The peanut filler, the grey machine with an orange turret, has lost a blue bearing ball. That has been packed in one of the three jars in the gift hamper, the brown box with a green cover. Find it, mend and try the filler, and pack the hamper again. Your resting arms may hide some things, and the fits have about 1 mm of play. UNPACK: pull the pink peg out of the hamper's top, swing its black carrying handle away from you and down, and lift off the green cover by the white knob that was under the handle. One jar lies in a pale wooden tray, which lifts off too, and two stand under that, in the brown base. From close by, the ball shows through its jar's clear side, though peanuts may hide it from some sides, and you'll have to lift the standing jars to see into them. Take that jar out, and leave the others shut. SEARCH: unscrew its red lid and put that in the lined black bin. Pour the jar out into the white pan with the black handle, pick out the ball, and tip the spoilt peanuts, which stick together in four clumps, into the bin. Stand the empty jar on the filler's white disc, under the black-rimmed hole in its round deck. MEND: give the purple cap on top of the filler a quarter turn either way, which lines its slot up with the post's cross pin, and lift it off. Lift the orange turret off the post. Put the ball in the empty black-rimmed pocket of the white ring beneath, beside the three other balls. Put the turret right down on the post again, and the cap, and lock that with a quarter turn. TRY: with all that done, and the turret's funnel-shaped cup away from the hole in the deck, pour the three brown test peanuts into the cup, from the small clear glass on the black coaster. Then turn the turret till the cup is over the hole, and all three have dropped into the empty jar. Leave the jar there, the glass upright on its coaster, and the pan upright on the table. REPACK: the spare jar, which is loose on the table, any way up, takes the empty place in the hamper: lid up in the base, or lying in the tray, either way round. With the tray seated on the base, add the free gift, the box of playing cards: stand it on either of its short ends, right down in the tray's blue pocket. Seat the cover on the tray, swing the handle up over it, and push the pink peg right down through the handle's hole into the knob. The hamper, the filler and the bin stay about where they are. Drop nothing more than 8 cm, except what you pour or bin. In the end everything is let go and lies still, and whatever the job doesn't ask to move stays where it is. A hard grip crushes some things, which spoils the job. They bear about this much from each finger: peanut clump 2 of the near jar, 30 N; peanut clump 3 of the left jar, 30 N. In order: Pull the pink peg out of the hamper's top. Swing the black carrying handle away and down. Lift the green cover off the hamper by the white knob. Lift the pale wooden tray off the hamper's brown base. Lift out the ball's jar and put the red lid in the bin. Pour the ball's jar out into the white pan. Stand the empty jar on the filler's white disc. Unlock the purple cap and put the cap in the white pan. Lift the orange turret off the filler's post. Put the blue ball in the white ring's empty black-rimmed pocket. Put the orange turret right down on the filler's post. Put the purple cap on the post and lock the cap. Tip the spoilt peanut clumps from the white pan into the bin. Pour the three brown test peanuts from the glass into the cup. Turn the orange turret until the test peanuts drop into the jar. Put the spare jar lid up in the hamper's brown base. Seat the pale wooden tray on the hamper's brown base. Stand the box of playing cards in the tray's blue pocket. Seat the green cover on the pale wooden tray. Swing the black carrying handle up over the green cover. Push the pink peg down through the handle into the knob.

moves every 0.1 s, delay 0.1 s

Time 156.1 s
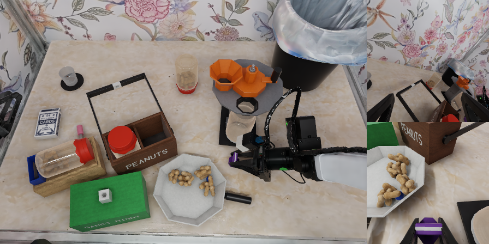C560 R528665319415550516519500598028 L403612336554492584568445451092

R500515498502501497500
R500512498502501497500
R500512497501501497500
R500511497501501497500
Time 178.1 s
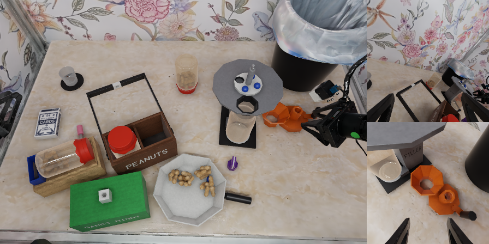C560 R574646338455573552571494570051 L403612336554492584568445451092

R465503462484507493500
R466508462484508493500
R478511469485508495500
R480512470485509494500
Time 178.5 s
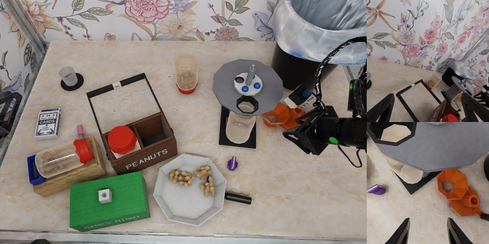C560 R561644331460579546571494571051 L403612336554492584568445451092

R477512471485509493500
R469510468485508492500
R478506474489508494500
R482505476489509493500
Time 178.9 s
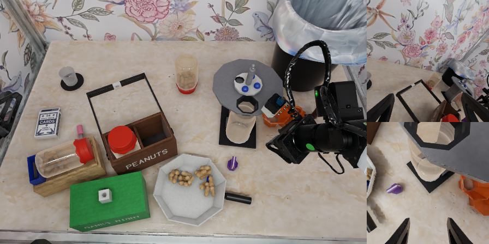C560 R550646324466586537571498570051 L403612336554492584568445451092

R480504478490509492500
R471504476489508491500
R480505481490507492500
R484510481489509491500
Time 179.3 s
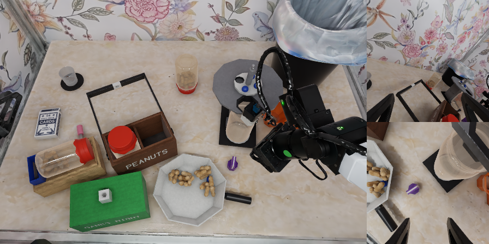C560 R540647318472591530572499570051 L403612336554492584568445451092

R483512478488509490500
R474513475487507489500
R482510480489506491500
R484509481490508490500
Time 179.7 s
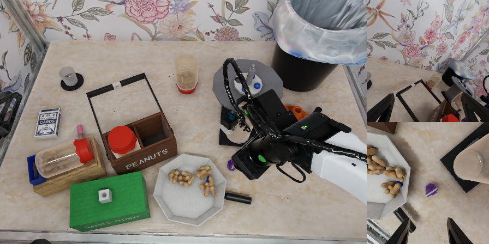C560 R528650312480596519572502569051 L403612336554492584568445451092

R482509479489508490500
R475509476489507489500
R482509479490505491500
R489510481491507491500
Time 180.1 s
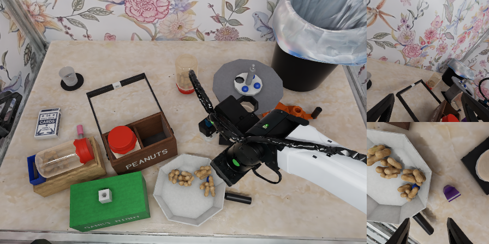C560 R520652308486598512574503568051 L403612336554492584568445451092

R493509484492507491500
R491510485493506491500
R491509485494504492500
R496508487495504492500
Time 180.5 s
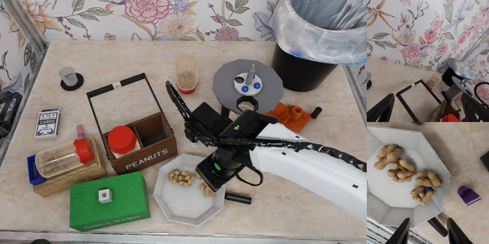C560 R513655305491599505576504565051 L403612336554492584568445451092

R500506489496504493500
R501506491496504493500
R502507491496503493500
R502507492496503494500
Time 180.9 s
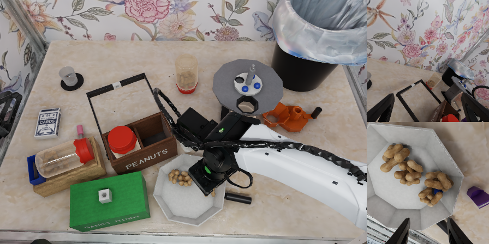C560 R510657303494600502577504564051 L403612336554492584568445451092

R503508491496502494500
R503507491497502494500
R504505492497502495500
R505503493498502495500
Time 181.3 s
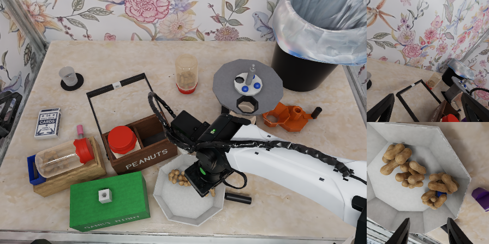C560 R508659302496600500577503563051 L403612336554492584568445451092

R507502494498502496500
R507502495498502496500
R507502494498501496500
R507502494498501496500
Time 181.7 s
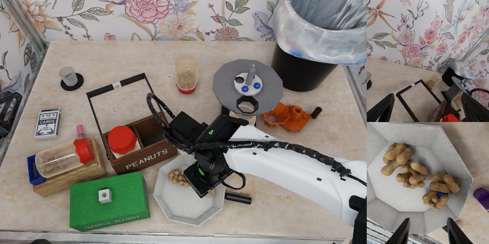C560 R508659302496600500578503563051 L403612336554492584568445451092

R506502495498501496500
R505502496499501497500
R504501498
R502500500
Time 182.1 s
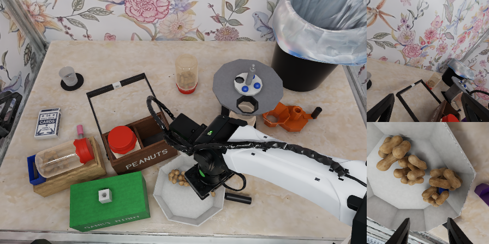C560 R510659301498600498578502562051 L403612336554492584568445451092

hold
hold
hold
hold
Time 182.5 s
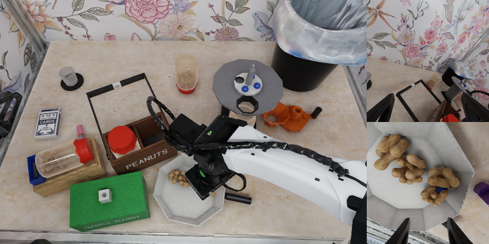C560 R510659301499600498579502562051 L403612336554492584568445451092

R500505500
R501509501
R501518501
R502526501500499500500
R501529501
R500527502
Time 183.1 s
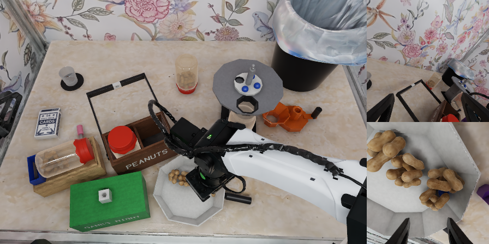C560 R511664300500600498579501562051 L403612336554492584568445451092

R498520503
R498515504
R499510503
R500508502
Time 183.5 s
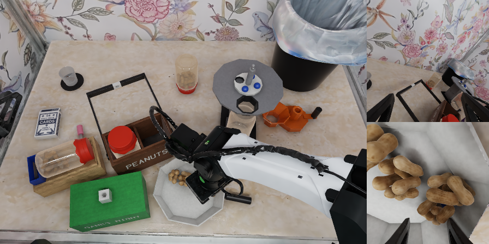C560 R510669301499600499579502562051 L403612336554492584568445451092

R500507500
R500506499
R498507496
R496507493
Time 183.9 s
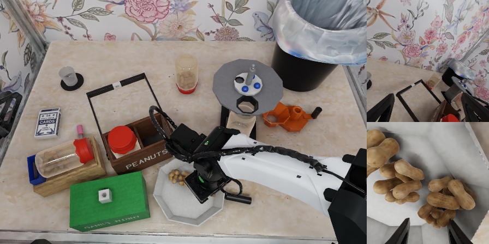C560 R510669301499600499578502562051 L403612336554492584568445451092

R492508489
R490507488
R489506486
R487505486
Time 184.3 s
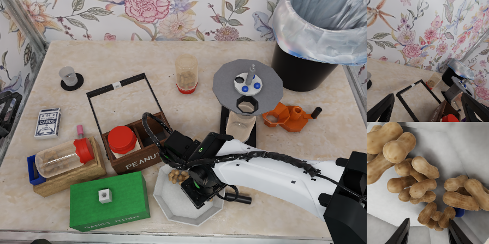C560 R507670298499600499577501563051 L403612336554492584568445451092

R487504488
R486503489
R488501493
R489499496
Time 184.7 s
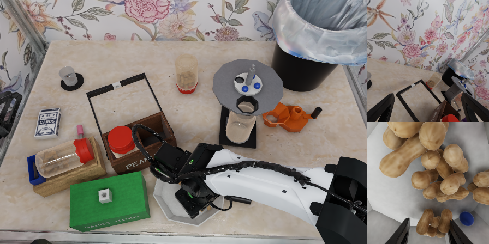C560 R503671292501600498577501564051 L403612336554492584568445451092

R492499500
R495499502
R497497503
R499493504
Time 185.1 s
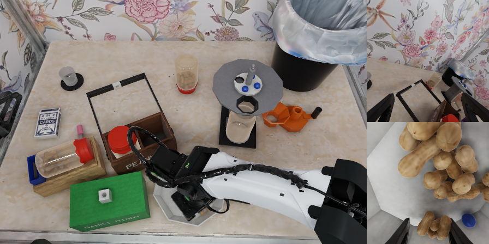C560 R502671292500600498578501563051 L403612336554492584568445451092

R502487507500497501500
R506482509500494501500
R510480510500487501495
R513478512501482502495
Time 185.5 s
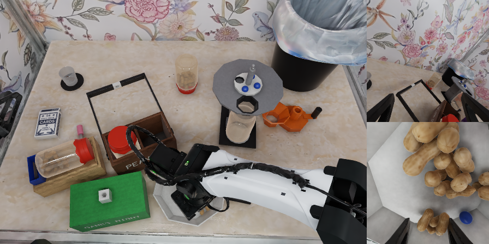C560 R503669292501600498576501565051 L403612336554492584568445451092

R514479512501476503495
R512481512502472504495
R513485511501470503495
R514488510501469502495
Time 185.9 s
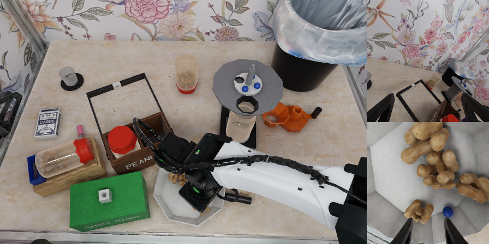C560 R507665296500600499559501581042 L403612336554492584568445451092

R515490508501470502495
R514491507501473502495
R513492505500477502495
R512493504500479502495
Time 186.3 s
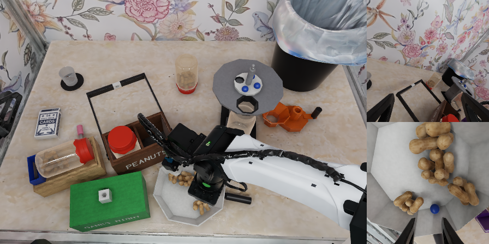C560 R509663298499600500539500592036 L403612336554492584568445451092

R512494503500480502495
R511494502500482502495
R510494502500484502495
R509495501499486502495
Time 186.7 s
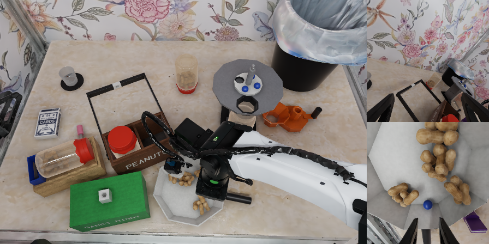C560 R512662300499600501521499598028 L403612336554492584568445451092

R507496500499490501500
R506497498499494501500
R505497497499497502500
R504497498
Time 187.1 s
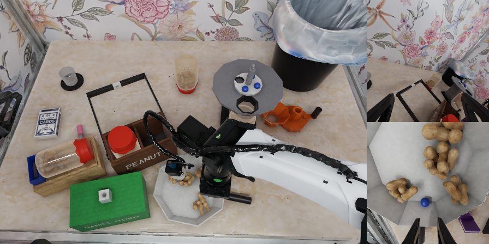C560 R513661300499600501514499599025 L403612336554492584568445451092

R504497498
R502497499
R500498498
R499500498
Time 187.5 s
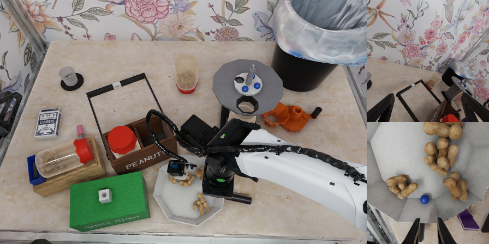C560 R514660300498600501513499599025 L403612336554492584568445451092

hold
hold
hold
hold
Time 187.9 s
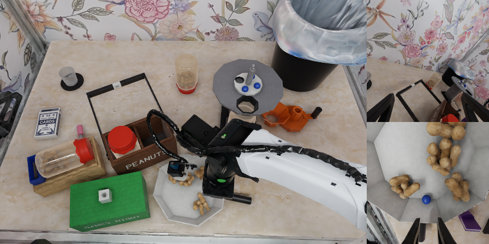C560 R514661300498600500513501599025 L403612336554492584568445451092

hold
R499508500500499498500
R499515498500498497500
R498522498500497497500
R498525498500497496500
R498525500500497496500
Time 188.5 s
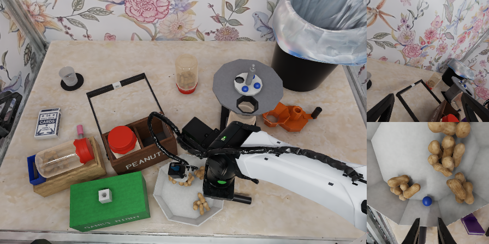C560 R514663299498600499513501599025 L403612336554492584568445451092

R497522501500497497500
R497519501501497497500
R497517500501498497500
R497516500501498497500
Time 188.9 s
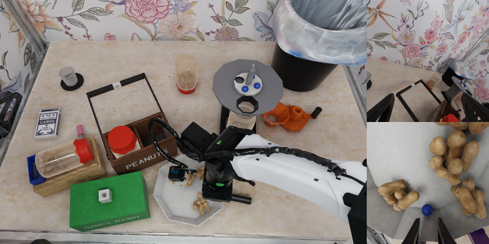C560 R514668299499600498512502599025 L403612336554492584568445451092

R498516500501498497500
R499517500501498497500
R499514500501498497500
R499511500501498497500
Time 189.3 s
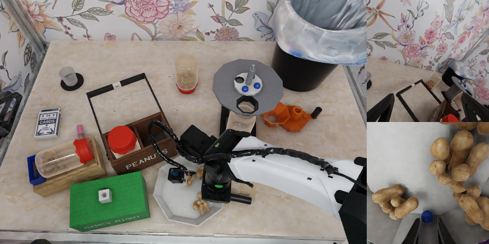C560 R514671299499600498511502599025 L403612336554492584568445451092

R499509500501498497500
R500508499501498497500
R500508499501498497500
R501507499500499497495
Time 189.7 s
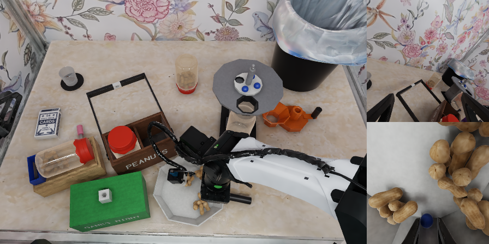C560 R513672299499600499511501599025 L403612336554492584568445451092

R501504500500499498495
R501502501500500499495
R500500501501500500495
R500499500500500500495
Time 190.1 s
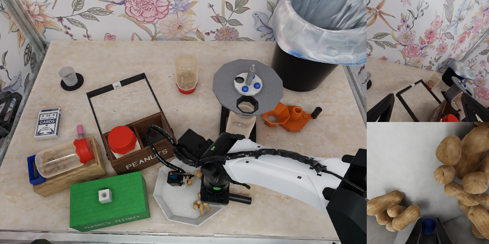C560 R514673299501600499510501600019 L403612336554492584568445451092

R499499500500500500495
R500499500500500500495
R500499500500500500495
R500499500500500500508
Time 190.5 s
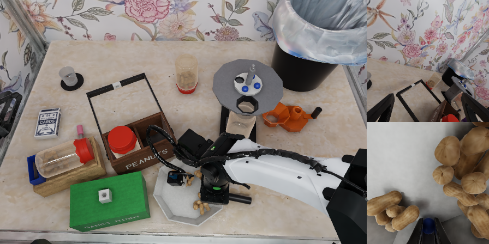C560 R514673299501600499510501600017 L403612336554492584568445451092

hold
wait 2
R500494500
R500488500
R500478500
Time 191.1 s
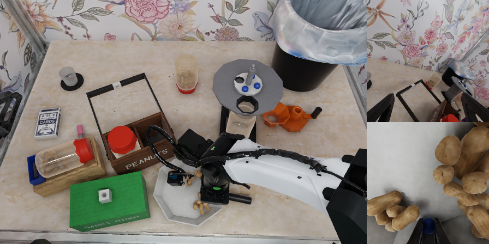C560 R514673299502600499510501600017 L403612336554492584568445451092

R500468500
R498464501501502502500
R498463501501503503500
R499466502500506505500
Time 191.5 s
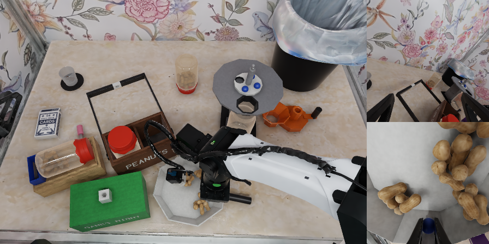C560 R513667299502600498510501600017 L403612336554492584568445451092

R500469504499510505500
R498470508499515508500
R495469512499519510500
R494468518501523512500
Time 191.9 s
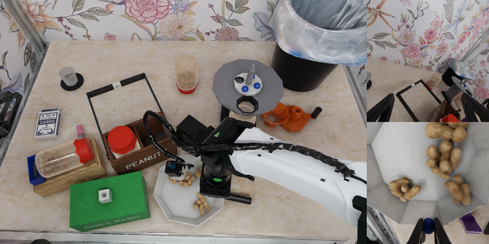C560 R513660301499600499518502598017 L403612336554492584568445452092

R492468521503526513500
R492468524505527512500
R492468526508528512500
R492467530511528511500
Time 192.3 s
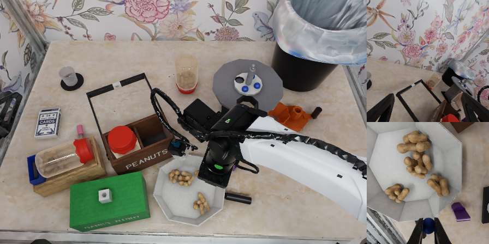C560 R512654306492600502537501593017 L403612336554492584568445452092

R494467533513529510500
R496465537516529508500
R498465539518529507500
R500464540519529507500
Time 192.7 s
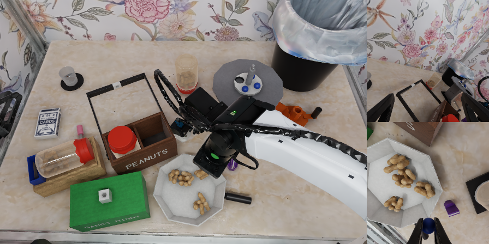C560 R511649313490599513557495582017 L403612336554492584568445452092

R501464541520529506500
R502464541520529506500
R502464541520529506500
R503467541520529505500
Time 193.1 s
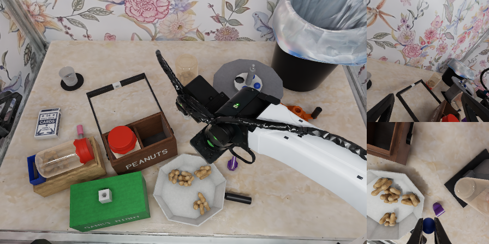C560 R511640323493594532577484562017 L403612336554492584568445452092

R504470540520528505500
R506474539519529504500
R507474539519529504500
R507473539520529505500
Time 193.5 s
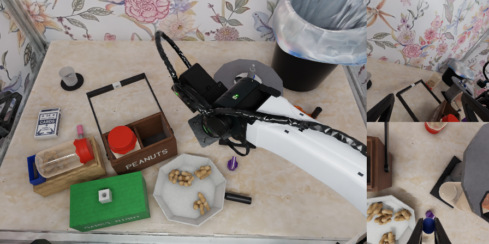C560 R512634331500589545588478542017 L403612336554492584568445452092

R509473537520529505500
R510474535519529505500
R510474535520529505500
R512475534520529506500
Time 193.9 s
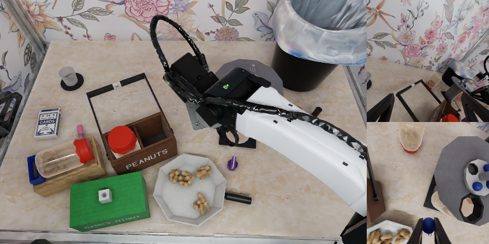C560 R513628341512580558596476513017 L403612336554492584568445452092

R514476532520529505500
R515476531520529505500
R516476531520529505500
R518477530520529505500
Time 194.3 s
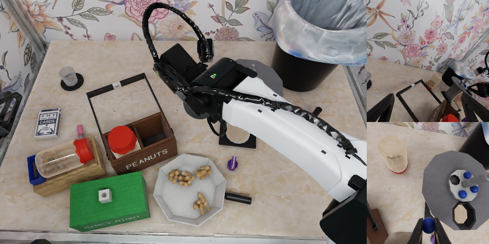C560 R514624348522573565597479490017 L403612336554492584568445452092

R521478529520529505500
R522480528520529505500
R523482526520529504500
R523485523519527503500
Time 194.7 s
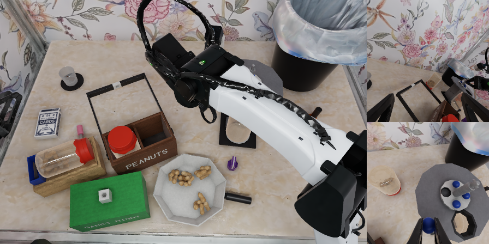C560 R517620356535564568593487465017 L403612336554492584568445452092

R523488520517526502500
R523492516515522501500
R524494513513520500500
R525500509509516500500
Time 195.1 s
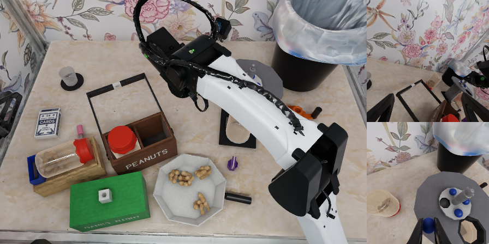C560 R520619361548557567583496444017 L403612336554492584568445452092

R524503509507513501500
R520501507506509500500
R518504506504507500500
R515502506504505501500
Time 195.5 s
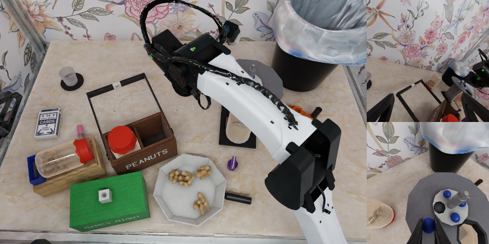C560 R524622362552557563579496438017 L403612336554492584568445452092

R514500506504504503500
R514496506504504504500
R512490505505503505500
R511487504505503506500
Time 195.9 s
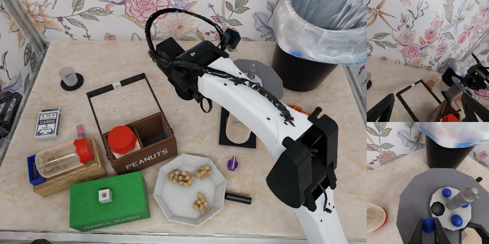C560 R526628363555558561577493437017 L403612336554492584568445452092

R511489503504502506500
R511490504503502506500
R510489504503502505500
R508487504504502504500
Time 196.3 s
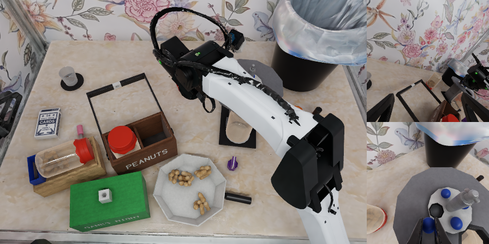C560 R528629364553560560577496436017 L403612336554492584568445452092

R507486502504502503500
R506486502504501503500
R506486502504501503500
R506486502504501503500
R506486502504502502500
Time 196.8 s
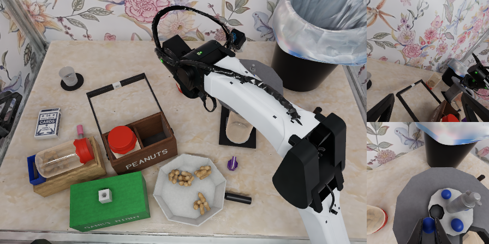C560 R528628364553560561577497436017 L403612336554492584568445452092

R505490502503501501500
R503496501
hold
hold
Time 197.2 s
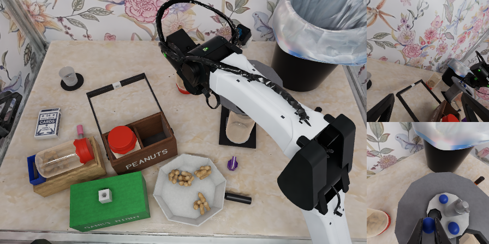C560 R529625364552559561576500435017 L403612336554492584568445452092

hold
hold
R502502500
R504504501
R507507502
